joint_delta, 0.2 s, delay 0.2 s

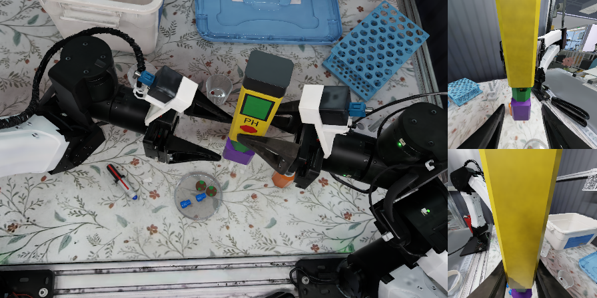R joints 24 39 23 12 -48 -3, 184 -87 270, 32 95 -4, 95 -32 -1, 35. L joints -39 98 41 53 70 2, 192 -51 214, -32 -95 -1, -95 32 0, 55. Camera -1 3 694, 34 -12 -93, -4 -99 11

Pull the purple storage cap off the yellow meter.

R500500500507500500465 L498501497499488503501
